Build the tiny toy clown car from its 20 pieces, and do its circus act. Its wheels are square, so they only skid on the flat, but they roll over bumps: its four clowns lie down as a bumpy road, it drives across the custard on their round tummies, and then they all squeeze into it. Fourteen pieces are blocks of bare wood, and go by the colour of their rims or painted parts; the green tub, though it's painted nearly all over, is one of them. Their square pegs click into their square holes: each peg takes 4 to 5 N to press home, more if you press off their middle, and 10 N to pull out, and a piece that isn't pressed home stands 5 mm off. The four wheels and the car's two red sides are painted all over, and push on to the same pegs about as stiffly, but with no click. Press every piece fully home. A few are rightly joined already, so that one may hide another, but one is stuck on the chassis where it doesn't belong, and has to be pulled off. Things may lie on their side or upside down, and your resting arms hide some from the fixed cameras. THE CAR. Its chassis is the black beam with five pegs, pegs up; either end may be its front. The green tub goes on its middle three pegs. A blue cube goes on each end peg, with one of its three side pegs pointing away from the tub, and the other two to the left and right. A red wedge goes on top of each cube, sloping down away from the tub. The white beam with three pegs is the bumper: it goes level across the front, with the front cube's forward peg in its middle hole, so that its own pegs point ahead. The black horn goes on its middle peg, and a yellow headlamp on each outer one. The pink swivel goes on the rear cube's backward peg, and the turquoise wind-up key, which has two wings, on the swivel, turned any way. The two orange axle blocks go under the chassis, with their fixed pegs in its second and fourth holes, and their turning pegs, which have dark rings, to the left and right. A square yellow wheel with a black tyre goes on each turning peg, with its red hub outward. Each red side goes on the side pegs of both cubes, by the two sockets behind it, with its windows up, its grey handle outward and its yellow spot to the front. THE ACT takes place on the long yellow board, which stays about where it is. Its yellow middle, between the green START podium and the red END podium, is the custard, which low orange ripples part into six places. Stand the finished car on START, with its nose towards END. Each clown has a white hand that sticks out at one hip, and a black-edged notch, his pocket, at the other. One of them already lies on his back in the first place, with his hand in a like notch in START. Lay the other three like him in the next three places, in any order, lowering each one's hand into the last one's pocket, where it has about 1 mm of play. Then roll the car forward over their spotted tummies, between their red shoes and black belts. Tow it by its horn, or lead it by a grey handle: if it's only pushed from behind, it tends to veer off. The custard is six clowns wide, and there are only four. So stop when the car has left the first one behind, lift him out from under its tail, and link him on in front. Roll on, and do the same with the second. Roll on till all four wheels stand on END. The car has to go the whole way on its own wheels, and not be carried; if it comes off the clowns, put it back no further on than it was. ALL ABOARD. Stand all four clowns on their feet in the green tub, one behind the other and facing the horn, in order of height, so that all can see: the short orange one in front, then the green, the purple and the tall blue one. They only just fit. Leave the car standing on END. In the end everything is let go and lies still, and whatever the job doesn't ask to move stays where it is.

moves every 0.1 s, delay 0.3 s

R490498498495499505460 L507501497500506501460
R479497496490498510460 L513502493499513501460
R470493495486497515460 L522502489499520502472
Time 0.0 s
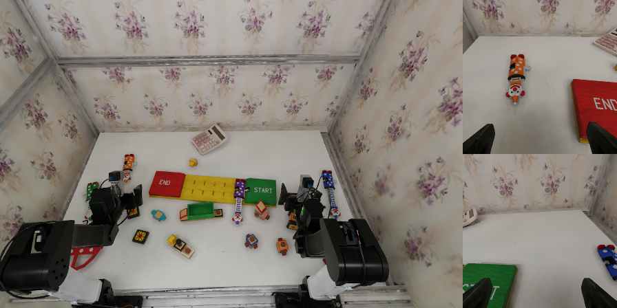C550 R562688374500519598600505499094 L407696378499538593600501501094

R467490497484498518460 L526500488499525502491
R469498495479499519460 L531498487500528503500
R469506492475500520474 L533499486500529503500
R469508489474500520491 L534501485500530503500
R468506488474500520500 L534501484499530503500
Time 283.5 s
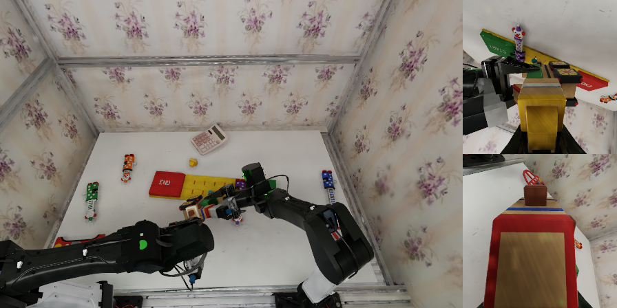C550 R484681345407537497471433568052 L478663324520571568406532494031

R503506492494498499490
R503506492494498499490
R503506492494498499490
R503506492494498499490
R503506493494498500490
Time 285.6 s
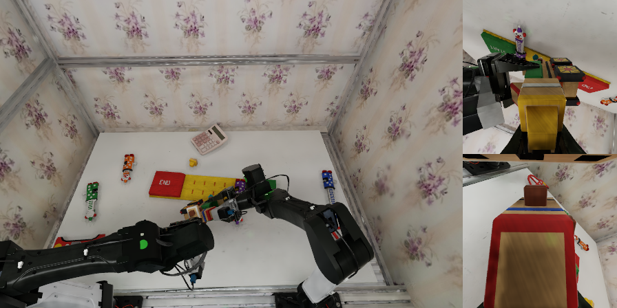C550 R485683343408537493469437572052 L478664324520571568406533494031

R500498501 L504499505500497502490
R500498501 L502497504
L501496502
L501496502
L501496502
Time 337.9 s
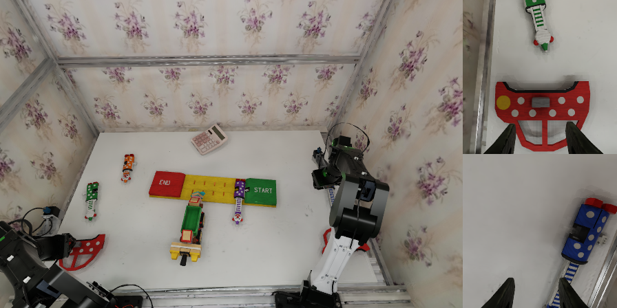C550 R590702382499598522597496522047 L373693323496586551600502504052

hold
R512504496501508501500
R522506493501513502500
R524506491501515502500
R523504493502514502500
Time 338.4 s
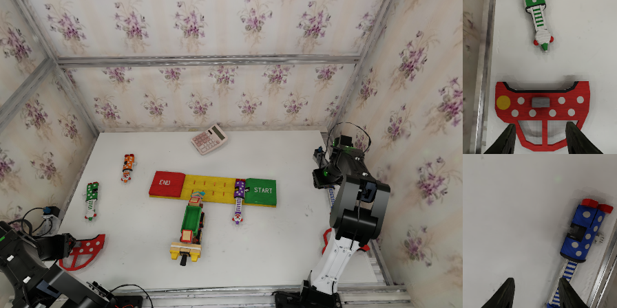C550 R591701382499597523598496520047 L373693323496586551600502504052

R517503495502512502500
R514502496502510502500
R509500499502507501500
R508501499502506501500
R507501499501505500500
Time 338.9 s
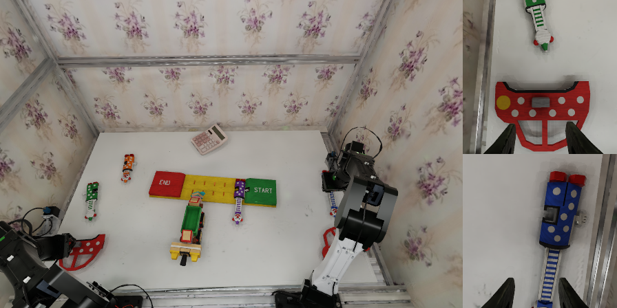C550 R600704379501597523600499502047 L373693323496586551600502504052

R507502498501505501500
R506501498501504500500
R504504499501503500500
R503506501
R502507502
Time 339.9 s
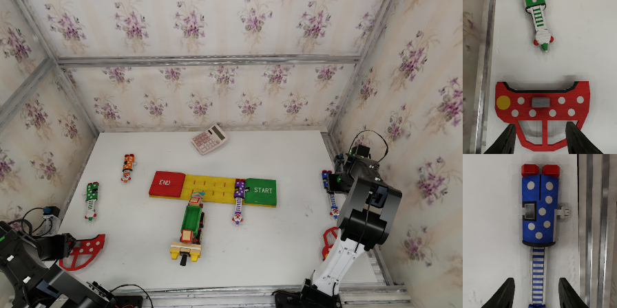C550 R604705378502597526600500493047 L373693323496586551600502504052

R500505499
R500505499
R500505499
R500505499
R500504500
R500504499
R501504499
R500504500
R500504500
R500504500
R500504500
R500504500
R500504500
R500504500
R500504499
R500504499
R500504499
R500504499
R500504499
R500504499
R499507500
R498509502
R498512503
R498514503499501500500
R499514502
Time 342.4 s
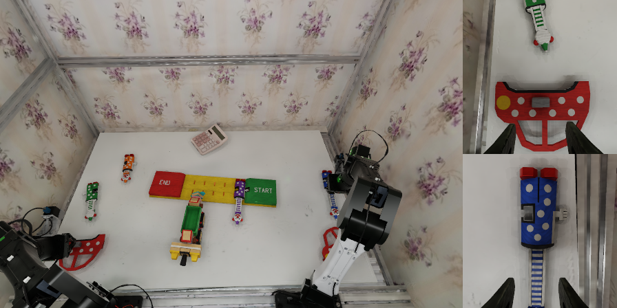C550 R604706379502596527600500493047 L373693323496586551600502504052

R499513502
R499513502
R499513502
R499513502
R499513502
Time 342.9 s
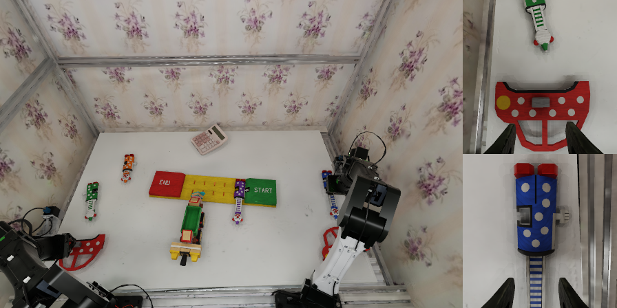C550 R604709380502596527600500491047 L373693323496586551600502504052

R498513502
R498514502
R498511502
R498508501
R497505501
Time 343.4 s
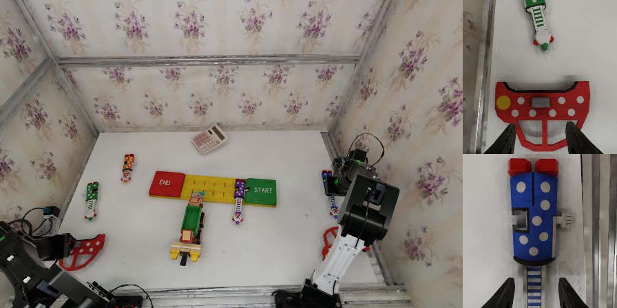C550 R605712380502596527600500491047 L373693323496586551600502504052

R497505500
R497505500499499500460
R497505500499499500460
R498505500498499499474
R499505499498499499479
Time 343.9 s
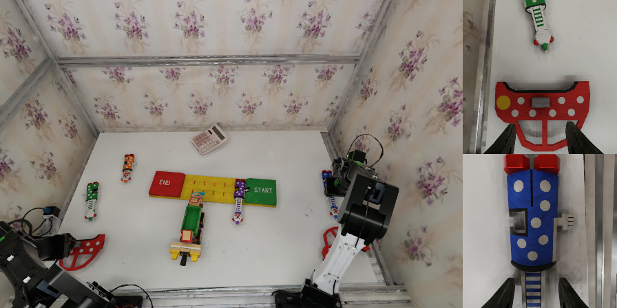C550 R605714380502596527600500491036 L373693323496586551600502504052

R499505499498499499479
R499505499498499499479
R499501499
R499498499
R499486499
R499474499
R486467498
R474463498
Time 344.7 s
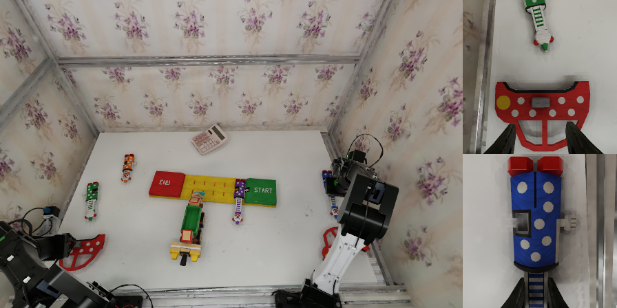C550 R604714380502596527600501491022 L373693323496586551600502504052

R472465498
R466469497
R464479494
R460486490
R457488492
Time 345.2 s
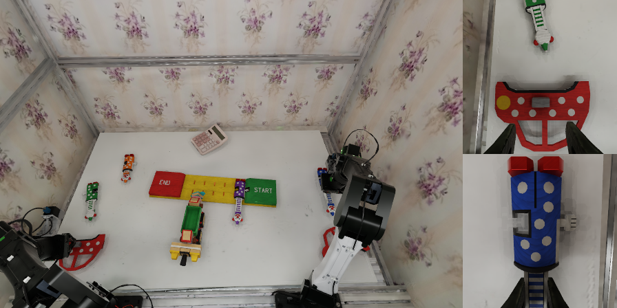C550 R597707380501597525600501494022 L373693323496586551600502504052

R457486494502503499490
R459484495503504498490
R460484497504504498490
R461484498504504498490
R461485498504504498490
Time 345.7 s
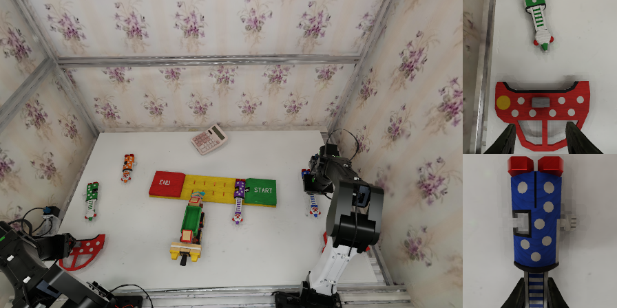C550 R579706377499598522600502495022 L373693323496586551600502504052

R461485498505504498490
R461485497505504498490
R461485497505504498490
R461485499505504499490
R461486498504505499490
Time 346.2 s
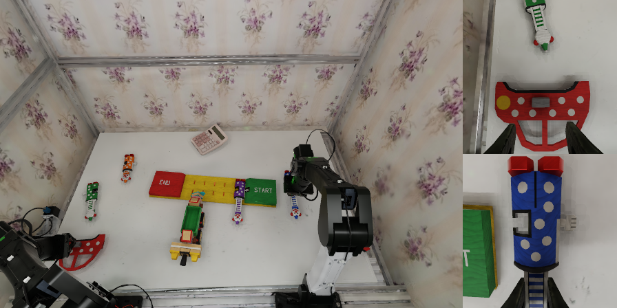C550 R560705375500598521600501495022 L373693323496586551600502504052

R462486498504505499490
R462485498504505498490
R461485498504504498490
R461485500504504498490
R460486502504504499490
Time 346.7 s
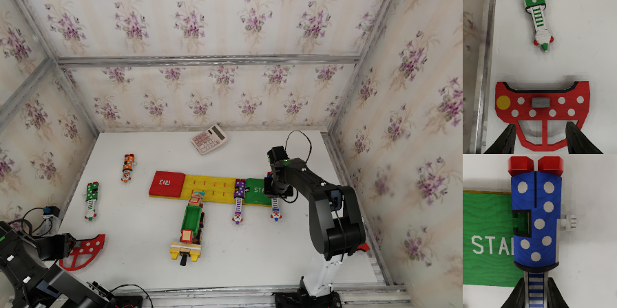C550 R540705372500598522600501495022 L373693323496586551600502504052

R461489501503505498490
R462492500502505498490
R461493498501505498490
R461492499502504498490
R463492499502504497490
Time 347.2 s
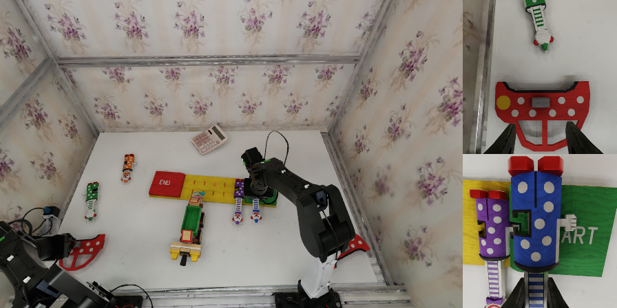C550 R523702370499597524600502495022 L373693323496586551600502504052

R478492501502504497490
R483493501502504497490
R485494501502504497490
R484494502502503497490
R485494502503502497490
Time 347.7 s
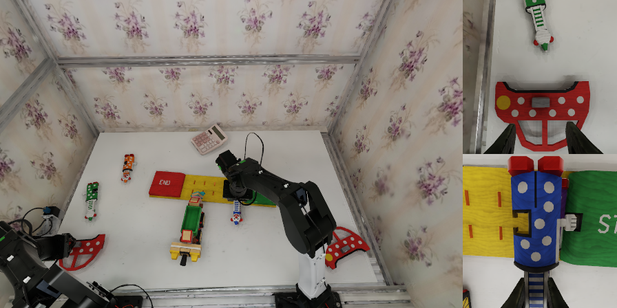C550 R506702368499597523600502495022 L373693323496586551600502504052

R488496501503502497490
R492497503503502497490
R494498504503502497490
R494498505503501498490
R496499505503501498490
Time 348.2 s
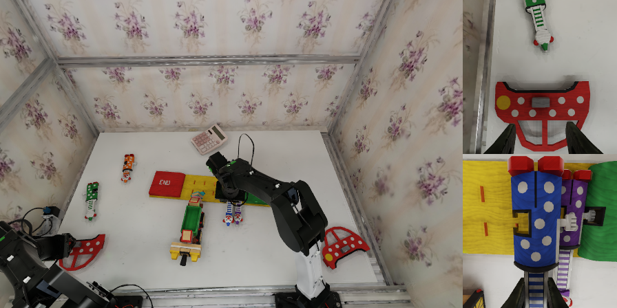C550 R501703367500597522600502493022 L373693323496586551600502504052

R497500506504501498490
R498501507504501498490
R498499507504501498490
R499498506504501498490
R500497506504500498490
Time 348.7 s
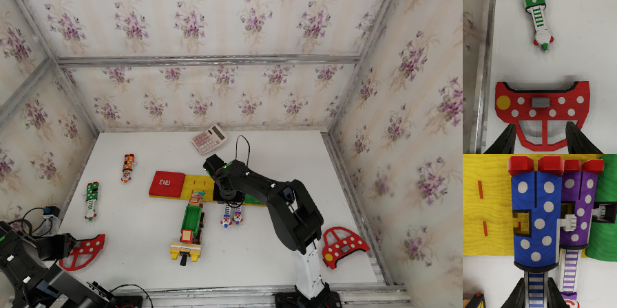C550 R499705367501598521600501492022 L373693323496586551600502504052

R500496506504500498490
R501497505504500498490
R501497505503500498490
R501497504503500498490
R502497504503500497490
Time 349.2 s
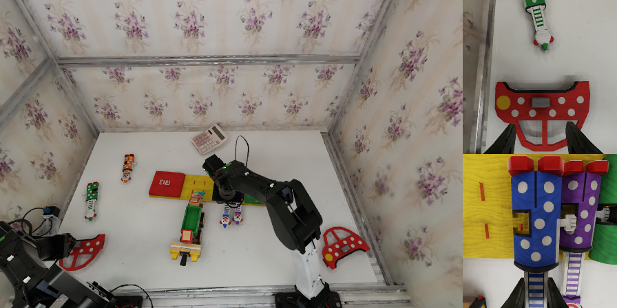C550 R499706367500598522600502491022 L373693323496586551600502504052

R502497504503500497490
R502497504503500497490
R502497504503500497490
R502497504503500497490
R501497503503500498490
R500497503
R500497502
R499498502
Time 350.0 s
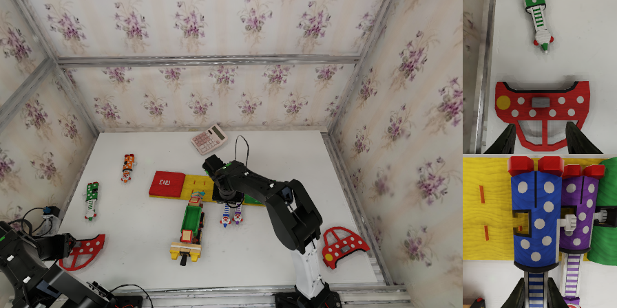C550 R499706368502597524600500491022 L373693323496586551600502504052

R499498502
R499498502
R499498502
R499498502
R499498502
R499498501
R499498501
R499498501
R499498501
R499498501
R498500502502500502490
R498501503503500503490
R499503504504501503490
R501506503504501503490
